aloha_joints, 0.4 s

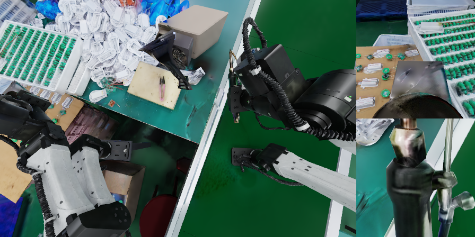R joints 45 65 57 -61 15 33, 202 -165 161, 43 7 -90, 17 -99 0, 32. L joints 46 27 11 -2 -14 -4, 152 529 160, 46 84 -29, 88 -48 -1, 56. Camera 51 0 552, 17 3 -99, 5 -100 -2
[0.807, 0.473, 0.199, -0.027, -0.250, -0.068, 0.59, 0.793, 1.135, 0.991, -1.058, 0.257, 0.572, 0.34]

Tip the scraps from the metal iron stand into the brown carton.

[0.469, 0.490, 0.256, -0.019, -0.520, -0.127, 0.16, 0.793, 1.135, 0.991, -1.058, 0.257, 0.572, 0.00]
